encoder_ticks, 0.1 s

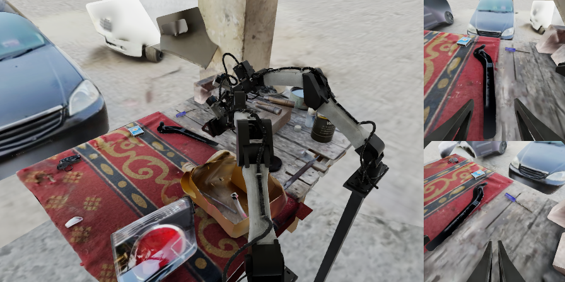R joints 4 152 137 -30 -33 -26, 650 -175 100, 56 59 -59, 70 -71 -4, 9. L joints -41 150 127 -18 -39 -31, 563 -39 93, 86 8 -51, 13 -99 5, 65. Camera -166 640 758, 58 -55 -60, -69 -73 0
2090,3778,3608,1707,1671,1754,9,1581,3750,3494,1844,1609,1691,65

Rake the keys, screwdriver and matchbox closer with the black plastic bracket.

2090,3759,3605,1738,1658,1750,8,1580,3801,3516,1836,1578,1680,65
